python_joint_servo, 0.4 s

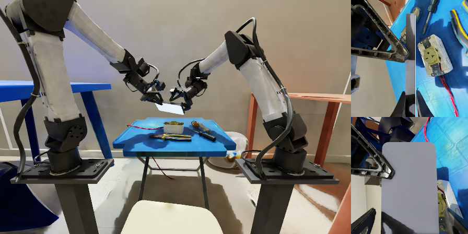R joints 26 125 104 -63 -54 -19, 333 8 138, -30 76 -57, 61 -30 -73, 91. L joints -23 88 61 -25 30 96, 328 77 157, 29 -67 -68, -65 38 -66, 13. Camera -306 0 247, 97 0 -26, 0 -100 0
right.servo_j([0.458, 2.186, 1.814, -1.097, -0.949, -0.336])
right.gripper.move(0.091)
left.servo_j([-0.408, 1.537, 1.065, -0.437, 0.528, 1.679])
left.gripper.move(0.013)

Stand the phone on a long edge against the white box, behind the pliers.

right.servo_j([0.274, 2.007, 1.780, -1.294, -0.857, -0.526])
right.gripper.move(0.092)
left.servo_j([-0.407, 1.517, 1.095, -0.486, 0.550, 1.661])
left.gripper.move(0.000)
